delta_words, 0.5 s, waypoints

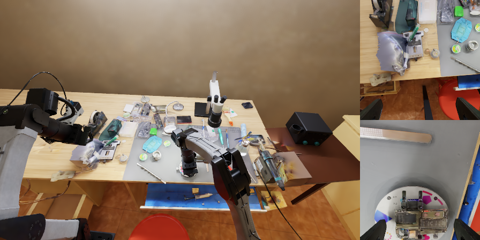R 76 763 413, 15 99 -2, 9 -3 -100, 85. L -369 494 385, 4 89 46, 100 0 -9, 92. Camera 798, 2 71 71, 100 -3 0

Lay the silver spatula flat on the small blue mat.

R right 11 up 9 near 3 tipnear 1 ccw 1 open 1 L right 37 down 34 away 7 tipaway 1 cw 21
